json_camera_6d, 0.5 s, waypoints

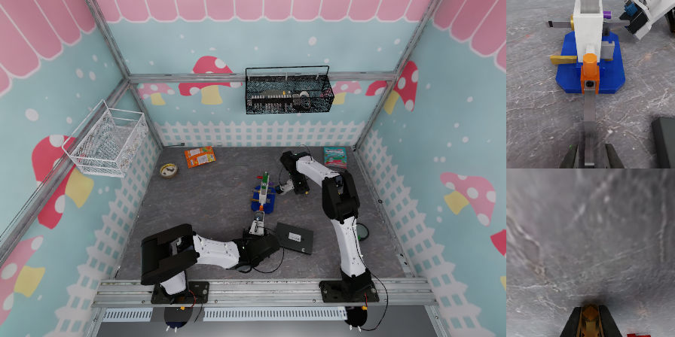R 238 111 1015, 32 55 77, -15 -77 62, 16. L 23 237 856, 16 -35 93, 98 15 -11, 22. Camera 876, 0 -63 -78
{"right": {"position": [0.238, 0.111, 1.015], "rotation": [-0.934, 0.318, 0.163, -0.153, -0.770, 0.620], "gripper": 0.016}, "left": {"position": [0.023, 0.237, 0.856], "rotation": [0.096, -0.927, -0.363, 0.983, 0.146, -0.113], "gripper": 0.022}}

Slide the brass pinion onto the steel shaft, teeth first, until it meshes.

{"right": {"position": [0.236, 0.085, 0.991], "rotation": [-0.937, 0.310, 0.163, -0.150, -0.775, 0.614], "gripper": 0.000}, "left": {"position": [0.023, 0.237, 0.856], "rotation": [0.095, -0.929, -0.356, 0.983, 0.145, -0.116], "gripper": 0.022}}
